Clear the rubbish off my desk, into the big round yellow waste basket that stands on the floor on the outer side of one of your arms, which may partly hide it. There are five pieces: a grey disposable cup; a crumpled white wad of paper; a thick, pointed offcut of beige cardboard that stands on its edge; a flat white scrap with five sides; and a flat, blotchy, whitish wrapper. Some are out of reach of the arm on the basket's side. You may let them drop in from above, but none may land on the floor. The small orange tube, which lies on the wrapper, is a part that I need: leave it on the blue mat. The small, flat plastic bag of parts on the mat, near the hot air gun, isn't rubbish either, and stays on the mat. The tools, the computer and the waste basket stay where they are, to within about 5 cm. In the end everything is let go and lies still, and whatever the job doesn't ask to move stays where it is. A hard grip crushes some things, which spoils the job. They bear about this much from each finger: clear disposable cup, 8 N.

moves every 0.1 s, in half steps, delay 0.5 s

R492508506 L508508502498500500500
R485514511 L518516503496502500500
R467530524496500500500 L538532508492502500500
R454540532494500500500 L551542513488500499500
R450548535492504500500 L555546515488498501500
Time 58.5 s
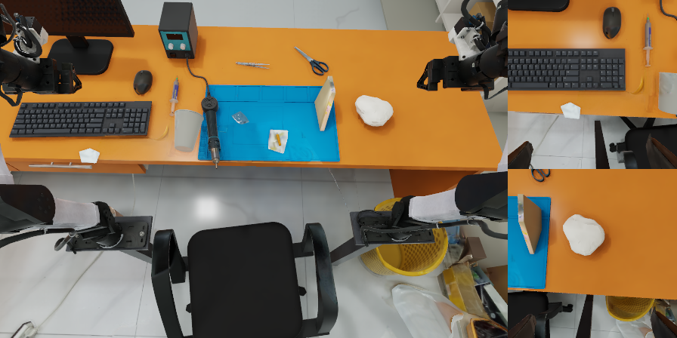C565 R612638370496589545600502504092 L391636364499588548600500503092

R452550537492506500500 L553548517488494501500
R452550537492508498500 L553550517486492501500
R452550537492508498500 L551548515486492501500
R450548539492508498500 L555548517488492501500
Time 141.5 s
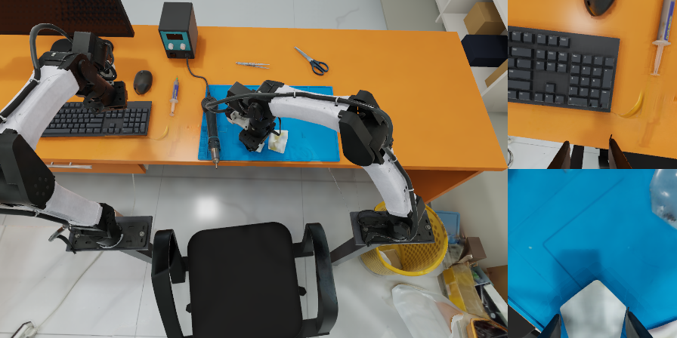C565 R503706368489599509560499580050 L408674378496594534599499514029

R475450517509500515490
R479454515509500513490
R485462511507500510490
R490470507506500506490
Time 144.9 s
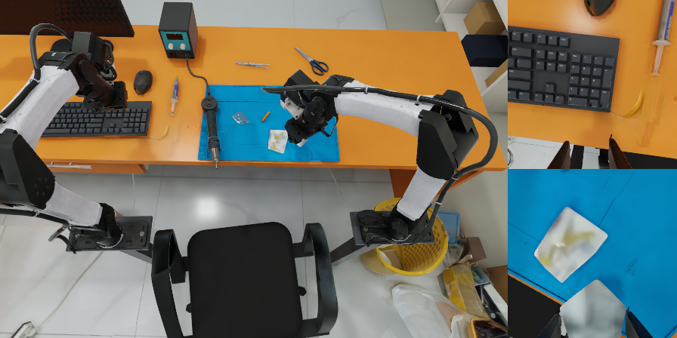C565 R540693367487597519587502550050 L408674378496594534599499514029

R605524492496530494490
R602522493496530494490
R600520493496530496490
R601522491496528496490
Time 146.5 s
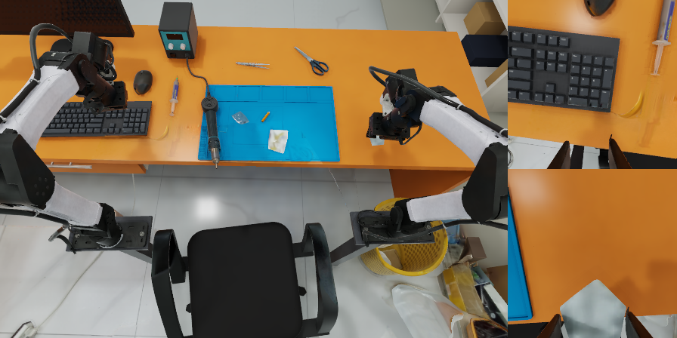C565 R600692367503597525599501487050 L408674378496594534599499514029

R578526456490520503490
R577526452490522503490
R573526450490520503490
R569526446490520505490
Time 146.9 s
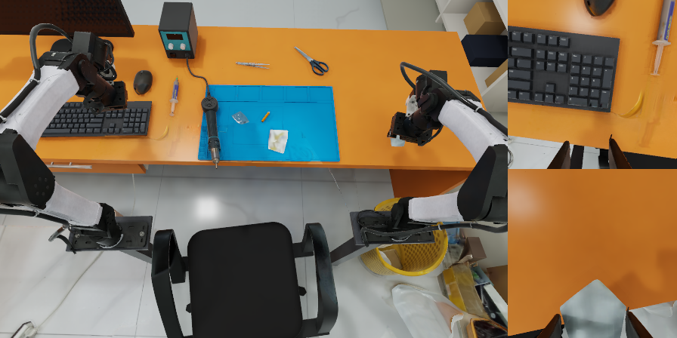C565 R615692365507597524596500471050 L408674378496594534599499514029

R567526439492520506490
R565524439492522506490
R559524437492520506490
R558524435494520508490
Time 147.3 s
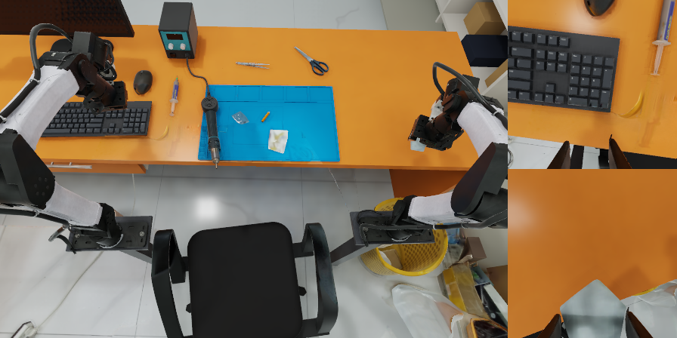C565 R630692361512597523590499456050 L408674378496594534599499514029

R556524433494520508490
R552524431494520508490
R550524431494520508490
R548524430496520508490
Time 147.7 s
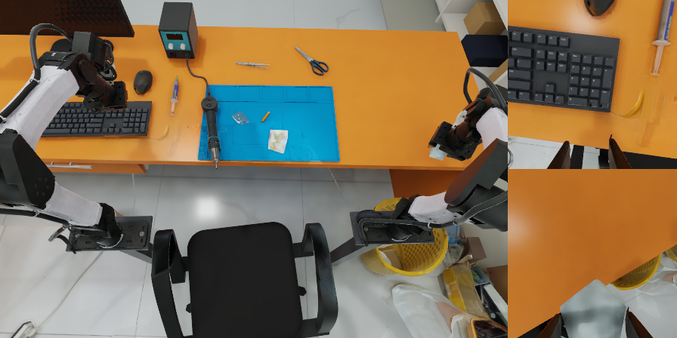C565 R643692353515597520581499442050 L408674378496594534599499514029

R527524453495510510490
R522522459495508510490
R524522463495508510490
R528518459498510508490
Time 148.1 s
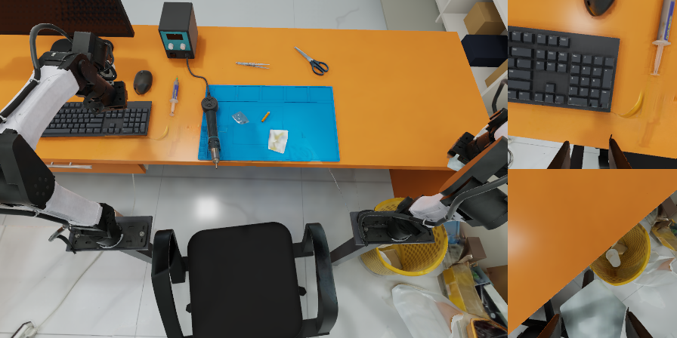C565 R654692343518597517571499430050 L408674378496594534599499514029

R526516467498508506490
R523512473500506506490
R519512479500504506490
R517512483
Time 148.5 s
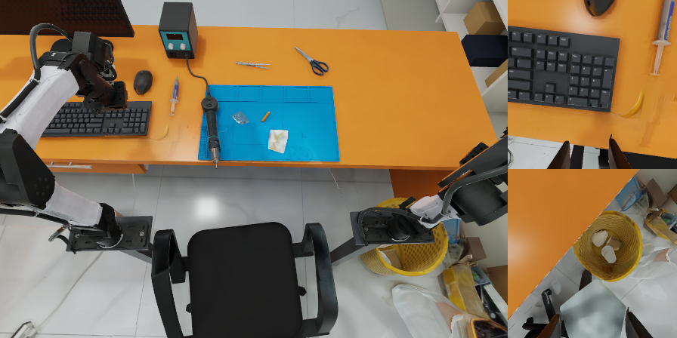C565 R659693335519597514564499423050 L408674378496594534599499514029

R515514485500502506490
R515514485
R515514485500502506490
R513512487
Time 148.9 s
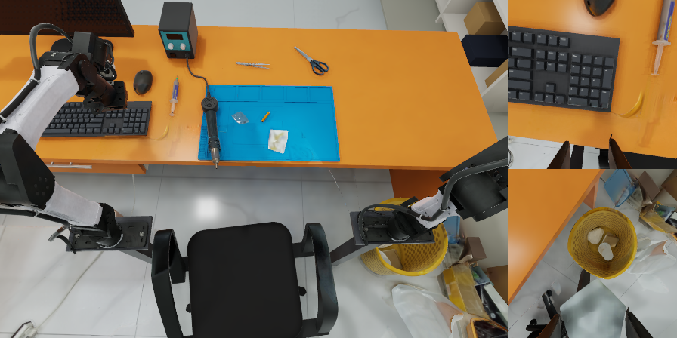C565 R663693330519597513560499420050 L408674378496594534599499514029

R511512491500502504490
R508514492
R506514494
R506514494
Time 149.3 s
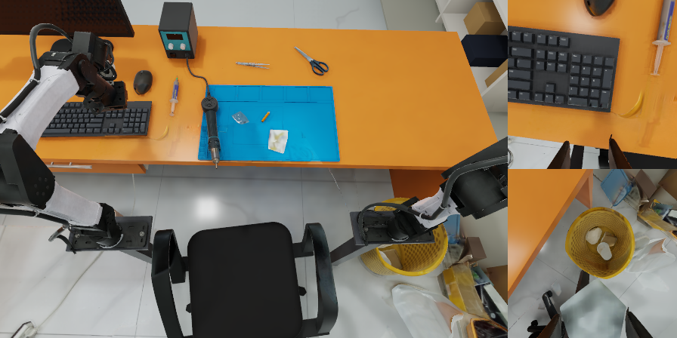C565 R665693328519597512558499419050 L408674378496594534599499514029

R506514494
R506514494
R504510498
R502506500
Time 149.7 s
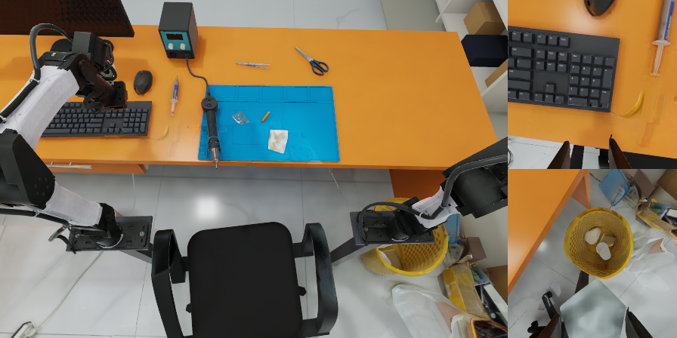C565 R665693328519597512557499418050 L408674378496594534599499514029

hold
hold
hold
hold
R502500500500500500533
